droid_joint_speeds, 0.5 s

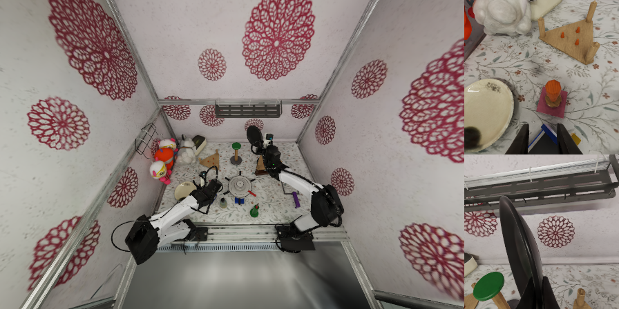R joints 27 89 62 22 21 9, 460 -131 312, 99 11 -6, 10 -99 -12, 6. L joints -41 63 35 -31 -45 -41, 260 232 130, 75 28 -60, 28 -96 -10, 28. Camera -129 58 897, 64 0 -77, -1 -100 -1

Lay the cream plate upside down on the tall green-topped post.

[-0.13, -0.20, -0.27, -0.31, -0.14, 1.37, 1.00, -0.14, -0.34, -0.43, -0.31, -0.13, 0.97, 0.69]
